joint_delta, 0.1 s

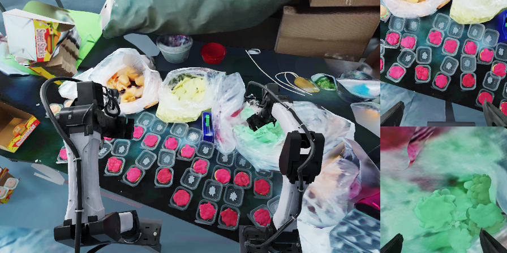R joints 2 124 103 -50 1 -32, 494 -243 131, 32 0 -95, 53 -83 18, 85. L joints 12 76 98 -85 6 11, 268 301 362, 47 -1 -88, -1 -100 0, 92. Camera -109 37 975, 55 4 -83, 7 -100 0

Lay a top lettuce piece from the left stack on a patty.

R504517492513505487499
